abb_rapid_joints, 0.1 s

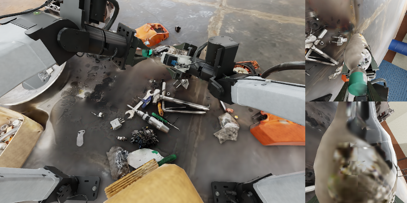R joints 22 98 55 24 -22 -60, 437 -52 190, 67 68 -30, 60 -26 76, 74. L joints -25 92 85 -35 25 -83, 377 39 271, 44 -67 -60, 51 -36 78, 27. Camera 54 0 563, 47 3 -88, 3 -100 -2
T_ROB_R: MoveAbsJ [21.8,97.9,55.4,23.6,-22.4,-60.4], vmax, fine, tool0;
T_ROB_R: g_MoveTo 74.4;
T_ROB_L: MoveAbsJ [-24.8,91.7,85.1,-34.6,24.7,-83.2], vmax, fine, tool0;
T_ROB_L: g_MoveTo 26.6;

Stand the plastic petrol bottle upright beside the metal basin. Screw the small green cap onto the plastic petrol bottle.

T_ROB_R: MoveAbsJ [21.7,98.1,55.5,23.3,-22.7,-60.6], vmax, fine, tool0;
T_ROB_R: g_MoveTo 64.0;
T_ROB_L: MoveAbsJ [-25.8,93.4,85.0,-32.4,24.4,-83.9], vmax, fine, tool0;
T_ROB_L: g_MoveTo 15.8;
